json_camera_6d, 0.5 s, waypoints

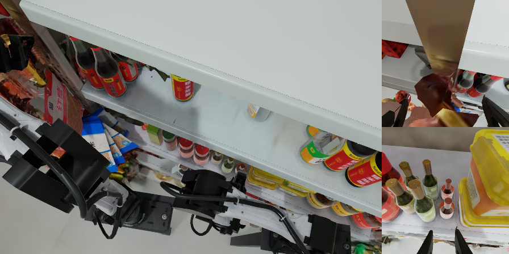R 164 195 1048, 29 -57 77, 95 30 -14, 24. L -379 -184 605, 13 -57 81, 98 17 -4, 92. Camera 1176, 0 -37 -93
{"right": {"position": [0.164, 0.195, 1.048], "rotation": [0.147, -0.767, -0.624, 0.945, 0.295, -0.141], "gripper": 0.024}, "left": {"position": [-0.379, -0.184, 0.605], "rotation": [0.114, -0.805, -0.582, 0.985, 0.169, -0.040], "gripper": 0.092}}

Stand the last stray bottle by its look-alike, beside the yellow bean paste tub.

{"right": {"position": [0.157, 0.194, 1.041], "rotation": [0.170, -0.768, -0.618, 0.946, 0.303, -0.117], "gripper": 0.024}, "left": {"position": [-0.379, -0.184, 0.605], "rotation": [0.115, -0.804, -0.583, 0.985, 0.169, -0.040], "gripper": 0.092}}
